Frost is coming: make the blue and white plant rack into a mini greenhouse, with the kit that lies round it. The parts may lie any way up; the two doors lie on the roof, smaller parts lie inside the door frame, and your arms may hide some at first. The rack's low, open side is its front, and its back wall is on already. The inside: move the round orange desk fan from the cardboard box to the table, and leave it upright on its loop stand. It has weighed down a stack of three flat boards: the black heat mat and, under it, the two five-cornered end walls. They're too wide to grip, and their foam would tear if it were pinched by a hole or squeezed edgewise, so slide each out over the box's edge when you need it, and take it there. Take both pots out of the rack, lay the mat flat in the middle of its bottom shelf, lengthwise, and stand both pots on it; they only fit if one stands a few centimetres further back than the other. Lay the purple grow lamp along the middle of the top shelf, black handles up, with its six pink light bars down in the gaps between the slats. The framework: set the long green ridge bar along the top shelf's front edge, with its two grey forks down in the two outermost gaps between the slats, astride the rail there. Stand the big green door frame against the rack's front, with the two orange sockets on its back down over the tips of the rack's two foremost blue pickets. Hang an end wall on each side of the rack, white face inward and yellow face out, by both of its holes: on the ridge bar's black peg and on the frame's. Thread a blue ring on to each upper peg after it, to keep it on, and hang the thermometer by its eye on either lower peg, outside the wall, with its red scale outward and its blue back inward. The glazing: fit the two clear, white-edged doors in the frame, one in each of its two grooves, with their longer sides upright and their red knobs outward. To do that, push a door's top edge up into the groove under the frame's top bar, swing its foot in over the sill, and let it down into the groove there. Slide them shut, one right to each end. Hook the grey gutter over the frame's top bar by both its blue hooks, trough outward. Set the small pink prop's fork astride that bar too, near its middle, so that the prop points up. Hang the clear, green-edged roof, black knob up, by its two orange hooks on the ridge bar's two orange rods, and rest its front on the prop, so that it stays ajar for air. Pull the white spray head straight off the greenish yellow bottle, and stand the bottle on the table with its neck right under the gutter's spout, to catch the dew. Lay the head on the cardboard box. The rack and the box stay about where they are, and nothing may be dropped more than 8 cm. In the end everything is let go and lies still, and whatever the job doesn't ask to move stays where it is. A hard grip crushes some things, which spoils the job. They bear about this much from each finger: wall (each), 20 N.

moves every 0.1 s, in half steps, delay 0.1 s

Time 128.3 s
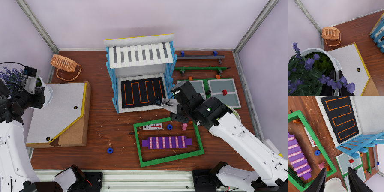C565 R533670316477588541527465590043 L397653330499565576596522482009

R561486445487502536500
R557492443489504537500
R553496442488504534500
R549500442489506535500
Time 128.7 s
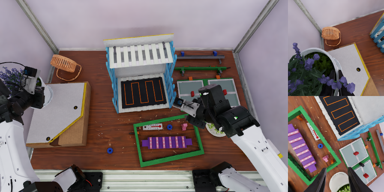C565 R547670311469586540540474588043 L397653330499565576596522482009

R547506441492508534500
R539510443493506532500
R536512444497510534500
R537514447500514536500
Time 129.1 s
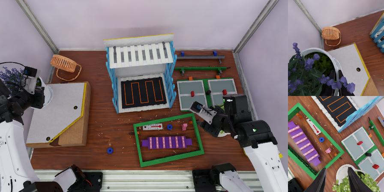C565 R559672305464584541553482583043 L397653330499565576596522482009

R522510455501510530500
R517506461508512529500
R517504466514516527500
R531510469518528527500
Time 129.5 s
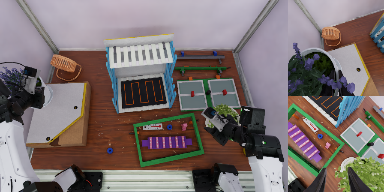C565 R567676300462580547565487575043 L397653330499565576596522482009

R531506473524530523500
R506496483520512519500
R502496487521510517500
R502494492520510514500
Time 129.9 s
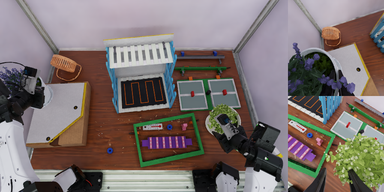C565 R577680296471574561582486556043 L397653330499565576596522482009

R509496491522516511500
R504492493521512508500
R497492496519508507500
R496490498517506506500
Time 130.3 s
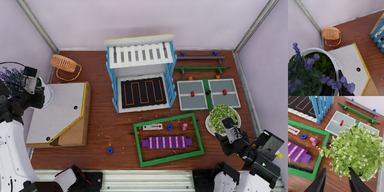C565 R581682294477569569588485544043 L397653330499565576596522482009

R496490500515504505500
R497490501515504505500
R497490501515504505500
R496490500514502503500
